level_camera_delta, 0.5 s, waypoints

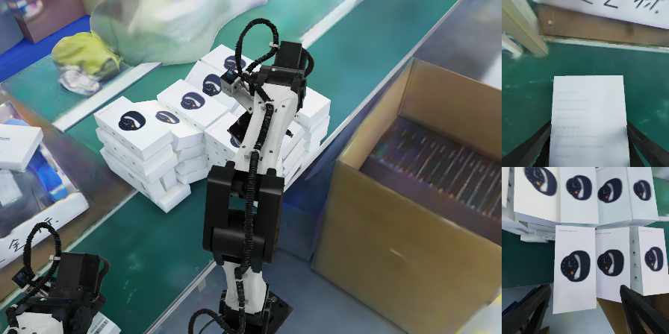R 5 689 663, -27 84 48, 67 -19 72, 93. L -355 850 326, -42 84 35, 57 -6 82, 79. Camera 912, 0 78 63, 100 1 0

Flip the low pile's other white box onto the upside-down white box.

R499517491489501502501 L493510491494497506489
